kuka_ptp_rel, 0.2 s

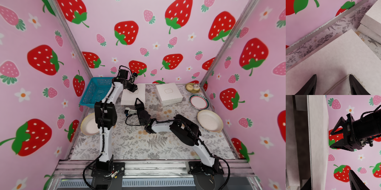R joints 57 134 80 57 43 -95, 421 126 148, 97 23 3, -4 3 100, 51. L joints -9 132 124 -44 18 23, 572 162 153, 52 -40 -75, -62 -79 -1, 56. Camera -51 89 798, 64 -1 -77, -1 -100 0

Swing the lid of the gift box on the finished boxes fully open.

R: PTP_REL {A1 -0.38, A2 -1.67, A3 -0.38, A4 -1.80, A5 -0.70, A6 0.20}
R: GRIP(52.5)
L: PTP_REL {A1 -0.09, A2 -0.18, A3 -0.35, A4 0.19, A5 -0.28, A6 -0.19}
L: GRIP(57.1)
